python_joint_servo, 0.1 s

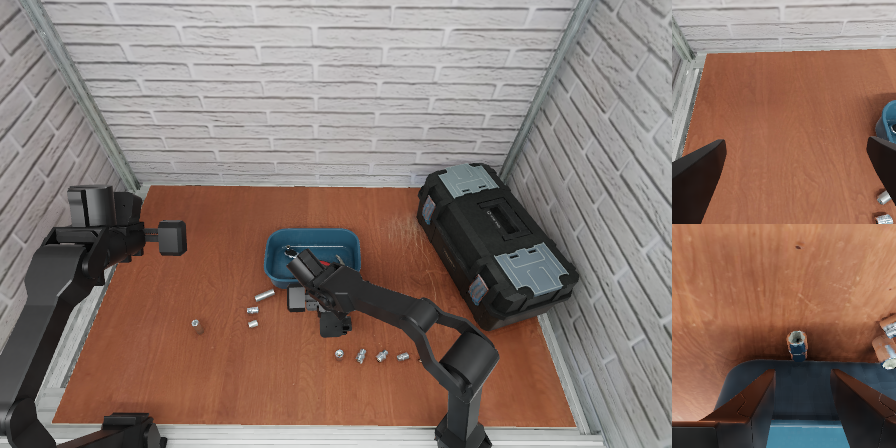R joints 46 105 71 -34 18 -141, 326 -49 59, 47 3 -88, -6 100 0, 33. L joints 0 69 74 -45 0 1, 351 303 281, 77 -1 -64, -1 -100 0, 86. Camera -115 -58 883, 63 -1 -78, 0 -100 1
right.servo_j([0.800, 1.836, 1.233, -0.594, 0.321, -2.462])
right.gripper.move(0.033)
left.servo_j([0.004, 1.210, 1.296, -0.781, 0.007, 0.011])
left.gripper.move(0.086)

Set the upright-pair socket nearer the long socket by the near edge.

right.servo_j([0.785, 1.878, 1.219, -0.530, 0.317, -2.482])
right.gripper.move(0.034)
